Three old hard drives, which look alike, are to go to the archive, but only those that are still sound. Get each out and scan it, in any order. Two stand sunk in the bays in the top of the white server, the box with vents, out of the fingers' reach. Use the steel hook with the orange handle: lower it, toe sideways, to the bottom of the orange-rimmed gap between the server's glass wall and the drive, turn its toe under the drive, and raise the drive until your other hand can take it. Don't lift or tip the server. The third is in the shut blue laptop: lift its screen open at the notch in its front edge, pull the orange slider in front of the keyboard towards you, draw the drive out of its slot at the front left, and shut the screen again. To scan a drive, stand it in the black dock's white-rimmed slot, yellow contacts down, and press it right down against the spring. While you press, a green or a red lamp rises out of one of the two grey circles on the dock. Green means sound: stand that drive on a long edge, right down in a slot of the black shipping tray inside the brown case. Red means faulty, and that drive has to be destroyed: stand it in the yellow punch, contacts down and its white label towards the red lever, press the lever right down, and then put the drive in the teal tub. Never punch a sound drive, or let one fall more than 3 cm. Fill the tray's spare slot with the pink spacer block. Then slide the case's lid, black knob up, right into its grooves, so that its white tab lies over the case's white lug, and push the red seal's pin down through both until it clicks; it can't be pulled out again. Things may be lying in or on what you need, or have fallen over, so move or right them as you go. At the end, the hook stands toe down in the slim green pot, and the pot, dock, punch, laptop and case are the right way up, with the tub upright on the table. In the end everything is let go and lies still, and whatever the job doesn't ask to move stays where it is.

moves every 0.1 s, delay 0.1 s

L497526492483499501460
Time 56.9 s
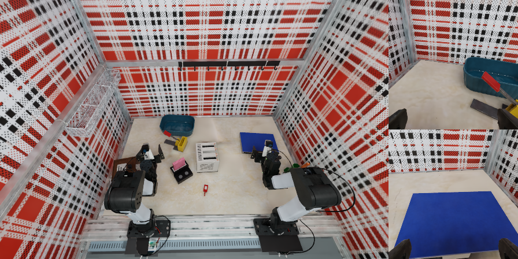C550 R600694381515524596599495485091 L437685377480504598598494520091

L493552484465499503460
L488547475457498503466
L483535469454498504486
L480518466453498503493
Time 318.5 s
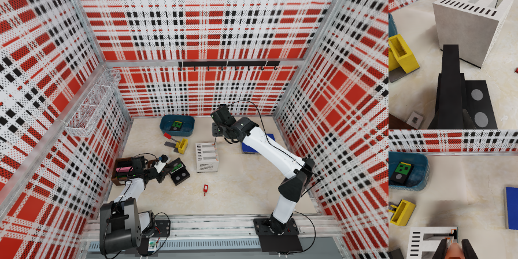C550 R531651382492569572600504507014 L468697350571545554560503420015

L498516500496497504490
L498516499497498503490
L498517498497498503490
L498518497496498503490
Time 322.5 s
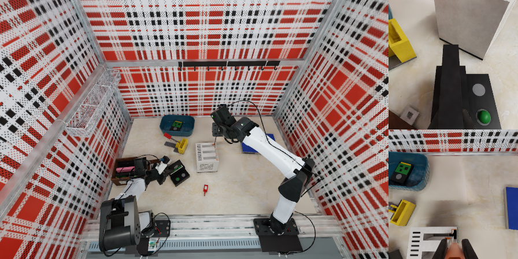C550 R531651382492569572600504507014 L468702349568551553562500421015

L502490506503501499490
L502490506503501499490
L502490506503501499490
L502490506504501500490
L502491506504501500490
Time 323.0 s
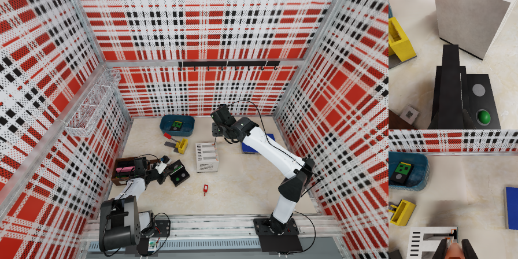C550 R531651382492569572600504507014 L468702349567551553562499422015

L501492505504501500490
L501492505505501500490
L501492505505501500490
L501492505505501500490
L501492505505501500490
L501493505504501500490
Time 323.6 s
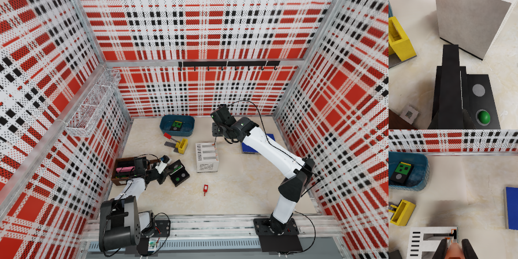C550 R531651382492569572600504507014 L468701349567552553563498422015

L501493504504501500490
L501494504504501500490
L501494504504501500490
L500495504503501500490
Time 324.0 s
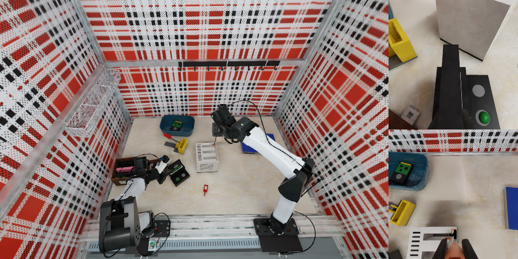C550 R531651382492569572600504507014 L468701350567551553563499422015

L500496504503501500490
L500496503503501500490
L500498502
L500498501
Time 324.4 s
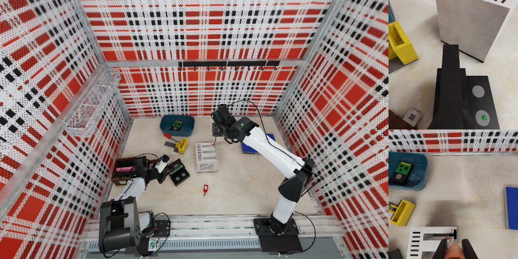C550 R531651382492569572600504507014 L468700350567551554562500422015

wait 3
L501498500
L501496499501500499490
L501494498
L501492497
L501489496
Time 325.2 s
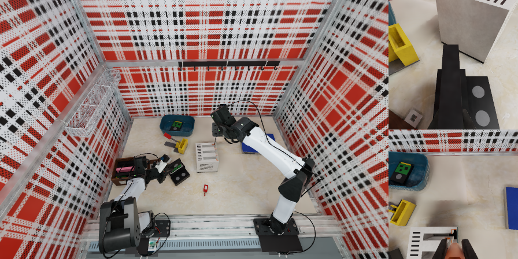C550 R531651382492569572600504507014 L468699350567550554562502422015

L501488496
L501488496497499498490
L502489495496500498490
L502488495495499498490
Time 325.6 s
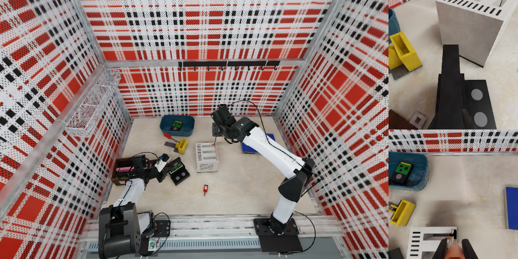C550 R531651382492569572600504507014 L468695351567549556562504422015

L502487494495499498490
L501484496497499499490
L500482498498499499490
L500490496496499499490
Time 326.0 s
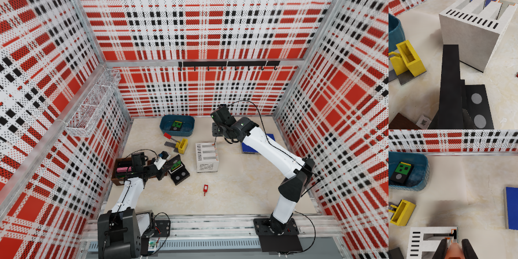C550 R531651382492569572600504507014 L468690351567548557562505422015

L501499493494499498490
L501506491493499498490
L502507491493499498490
L502506492494499498490
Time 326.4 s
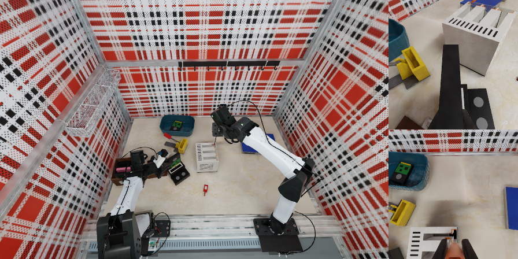C550 R531651382492569572600504507014 L468686352567547558562507422015

L501506492494499498490
L501506493494499498490
L501506494495500499490
L501505496497500499490
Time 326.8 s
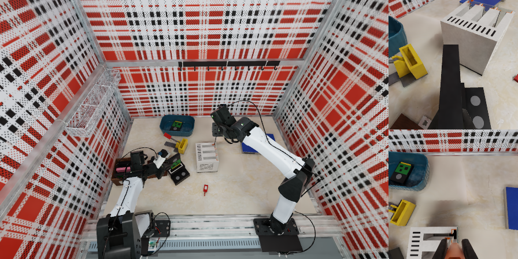C550 R531651382492569572600504507014 L468687351567548557562504422015

L500503498
L500502499
L500502499
L501502499
hold
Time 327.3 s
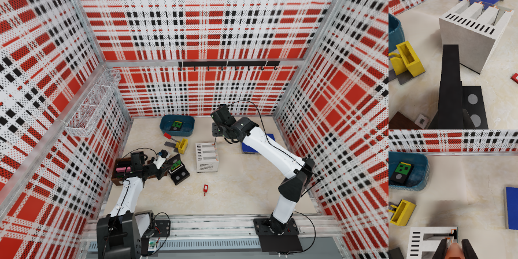C550 R531651382492569572600504507014 L468688350567549556563502422015

hold
hold
hold
L490504497496498508490
L479508493491496516490
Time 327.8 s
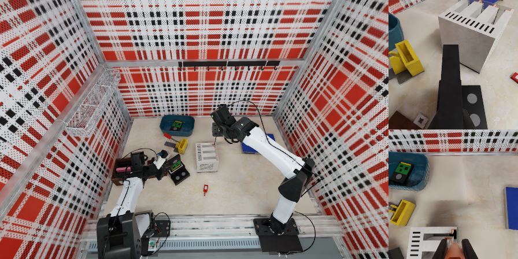C550 R531651382492569572600504507014 L468688350568549555563502422015

L464502495490494527490
L452494499491493535490
L442488502489495542490
L435489500486496547490
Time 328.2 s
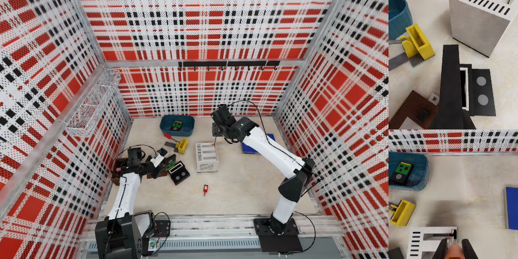C550 R531651382492569572600504507014 L462687350556562555565508424015

L431492499481499549490
L430494495479502551490
L430495494476505551490
L430495492474507551490
